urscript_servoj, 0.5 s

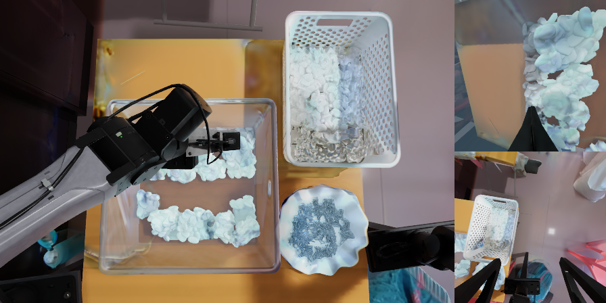R joints -13 76 98 -83 -6 -12, 278 -448 319, 47 1 -88, 1 -100 0, 92. L joints -54 118 89 -40 -2 44, 282 31 65, 23 -25 -94, -96 11 -26, 0. Camera 165 -30 651, 13 -1 -99, -13 -99 0
servoj([-0.2278, 1.3341, 1.7125, -1.4571, -0.1036, -0.2151]) # right
rq_move(0) # right
servoj([-0.9474, 2.0576, 1.5458, -0.7057, -0.0329, 0.7667]) # left
rq_move(255) # left

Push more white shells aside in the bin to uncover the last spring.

servoj([-0.9502, 2.1289, 1.6290, -0.8551, 0.0888, 0.7387]) # left
